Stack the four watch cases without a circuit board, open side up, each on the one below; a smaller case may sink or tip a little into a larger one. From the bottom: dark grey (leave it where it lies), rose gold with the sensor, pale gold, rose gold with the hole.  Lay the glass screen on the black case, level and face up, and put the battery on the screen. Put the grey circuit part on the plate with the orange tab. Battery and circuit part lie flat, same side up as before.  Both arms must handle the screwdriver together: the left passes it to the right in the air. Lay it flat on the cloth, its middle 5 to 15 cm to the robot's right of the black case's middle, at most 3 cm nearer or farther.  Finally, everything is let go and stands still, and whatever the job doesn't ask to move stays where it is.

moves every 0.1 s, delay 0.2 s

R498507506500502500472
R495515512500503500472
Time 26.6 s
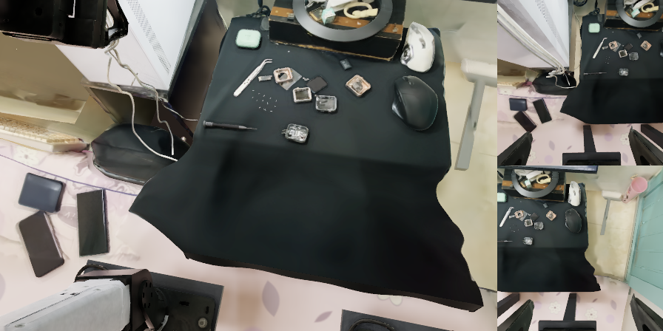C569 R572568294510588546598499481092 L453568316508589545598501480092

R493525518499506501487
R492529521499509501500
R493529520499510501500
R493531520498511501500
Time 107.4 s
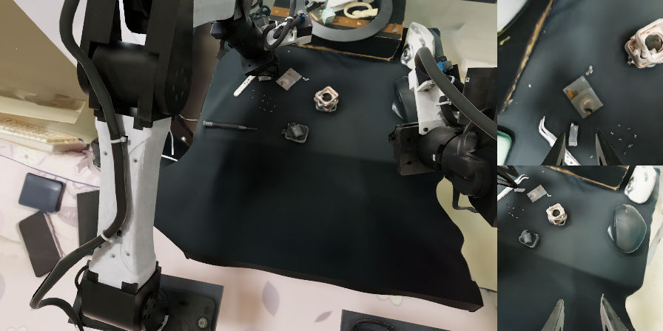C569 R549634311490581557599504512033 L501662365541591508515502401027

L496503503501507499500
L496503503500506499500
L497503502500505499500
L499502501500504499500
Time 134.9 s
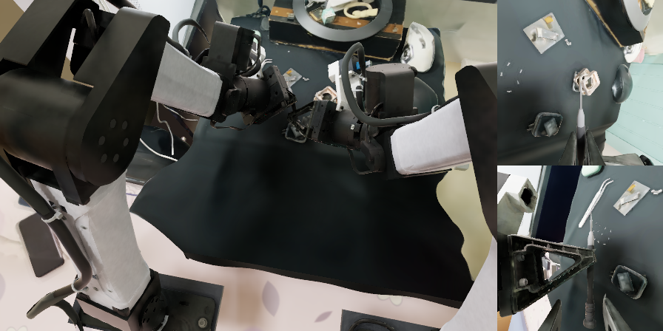C569 R509649328433556548568572510038 L509651340563571532571431512008

R504506497498502498500
R504506497498502498500
R504506497
R503505496
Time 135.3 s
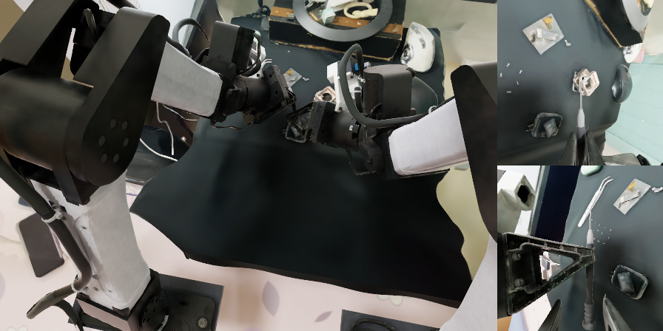C569 R509649328433557549568572509038 L509651340563571532571431512008

R502505496
R502504496
R501503495
R500503496
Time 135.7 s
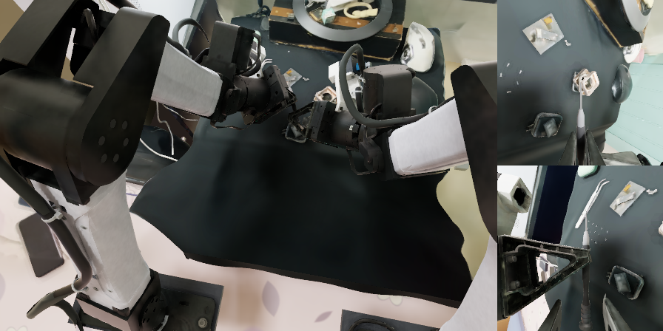C569 R509649328435558549570571508038 L509651340563571532571431512008

R500502497
hold
hold
hold
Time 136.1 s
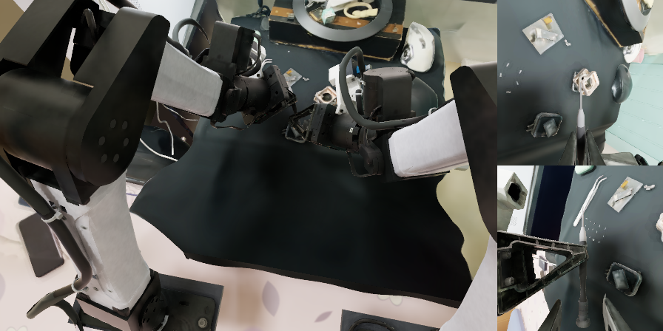C569 R510650327435558549570571507038 L509651340563571532571431512008

hold
R500499500500500500495
R500499500500500500495
R500499500501500500490
R500499500501500500490
R500499501501500500490
R500498502501500500490
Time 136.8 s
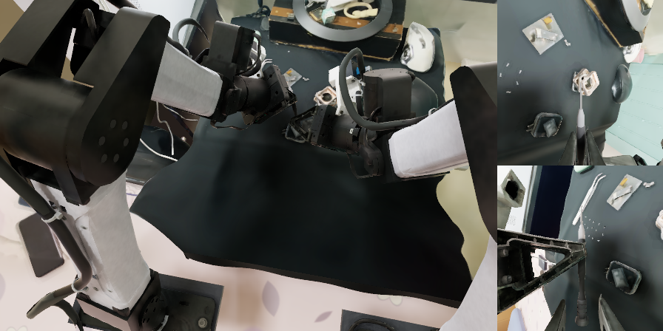C569 R510651326435559548570571507025 L509651340563571532571431512008

R499498502501500500490
R500498502501500500491
R500498502501500500493
R500498502501500500494
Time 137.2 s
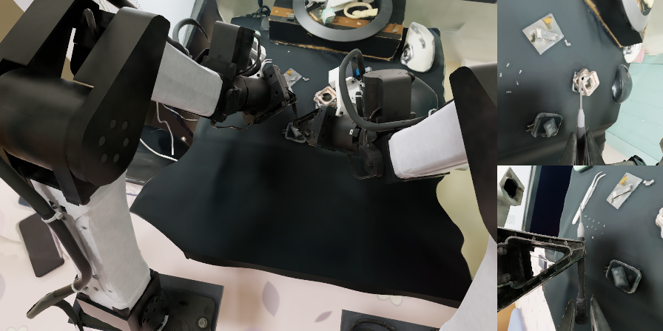C569 R510651326435559548570571507012 L509651340563571532572431512008

R500498502501500500495
R500498502501500500495
R500498502501500500505
R500498502
R500498502
